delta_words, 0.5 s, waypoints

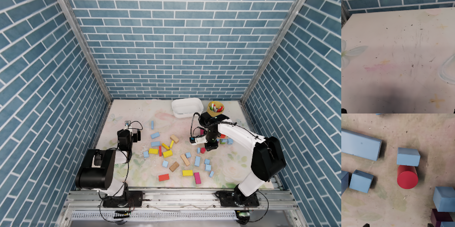R 228 775 387, 1 100 -1, -2 1 100, 50. L -259 787 502, -13 40 91, 99 11 10, 94. Camera 884, 1 77 64, 100 -1 0

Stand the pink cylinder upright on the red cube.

R left 7 down 23 away 10 cw 1 open 1 L right 0 tipaway 0
